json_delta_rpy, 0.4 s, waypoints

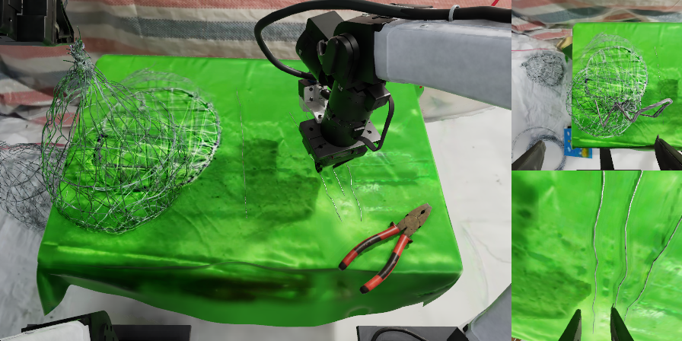R 291 -80 46, -2 0 -100, 35 -94 -1, 22. L 280 274 302, 48 -2 -88, 0 -100 2, 92. Camera 0 52 545, 48 -3 -87, 0 -100 3

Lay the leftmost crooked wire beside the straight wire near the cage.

{"right": {"position": {"x": -6.3, "y": -0.3, "z": -14.1}, "rotation": {"roll": -0.3, "pitch": -0.1, "yaw": 0.0}}, "left": {"position": {"x": 0.1, "y": 0.0, "z": 0.2}, "rotation": {"roll": 0.0, "pitch": -0.1, "yaw": 0.0}}}
